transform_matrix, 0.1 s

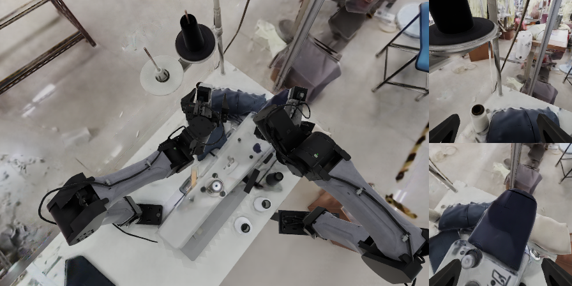R 284 -154 266, 67 -10 -74, -20 -98 -4, 91. L 371 54 228, 97 -16 -21, -16 -99 -1, 91. Camera 48 5 890, 25 4 -97, 5 -100 -2
right matrix: 0.718 -0.199 0.667 0.284 -0.177 -0.979 -0.103 -0.154 0.673 -0.044 -0.738 0.266; gripper: 0.091
left matrix: 0.204 -0.162 0.965 0.371 -0.038 -0.987 -0.157 0.054 0.978 -0.005 -0.208 0.228; gripper: 0.091

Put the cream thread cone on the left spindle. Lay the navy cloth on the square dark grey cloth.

right matrix: 0.702 -0.343 0.624 0.297 -0.248 -0.939 -0.237 -0.171 0.667 0.012 -0.745 0.263; gripper: 0.092
left matrix: 0.216 -0.261 0.941 0.374 -0.066 -0.965 -0.253 0.061 0.974 -0.008 -0.226 0.188; gripper: 0.092
